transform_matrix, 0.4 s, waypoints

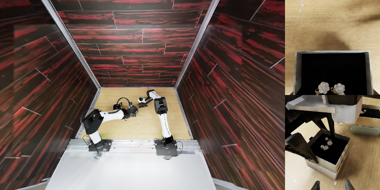R 366 -45 94, -38 83 -40, 91 42 -1, 33. L 307 37 56, 56 -4 -83, -7 -100 0, 74. Camera -110 -93 893, 63 1 -78, 0 -100 -1
right matrix: -0.159 0.910 -0.383 0.366 0.364 0.415 0.834 -0.045 0.918 -0.007 -0.398 0.094; gripper: 0.033
left matrix: 0.823 -0.067 0.564 0.307 -0.058 -0.998 -0.035 0.037 0.565 -0.004 -0.825 0.056; gripper: 0.074

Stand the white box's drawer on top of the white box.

right matrix: -0.152 0.910 -0.386 0.366 0.364 0.415 0.834 -0.045 0.919 -0.014 -0.394 0.094; gripper: 0.027
left matrix: 0.823 -0.069 0.563 0.307 -0.057 -0.998 -0.038 0.036 0.565 -0.001 -0.825 0.056; gripper: 0.088
